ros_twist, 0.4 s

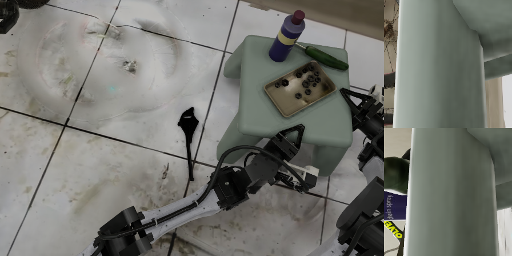R 462 -472 226, 76 66 1, 0 2 -100, 46. L 358 -338 229, 69 -73 -4, -1 4 -100, 46. Camera 29 -3 1071, 38 -8 -92, -3 -100 8

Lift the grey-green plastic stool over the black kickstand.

right_twist: {linear: {x: 0.002, y: 0.000, z: -0.080}, angular: {x: 0.01, y: 0.01, z: 0.00}}
right_gripper: {position: 0.000}
left_twist: {linear: {x: 0.004, y: 0.000, z: -0.082}, angular: {x: 0.00, y: 0.00, z: 0.02}}
left_gripper: {position: 0.001}
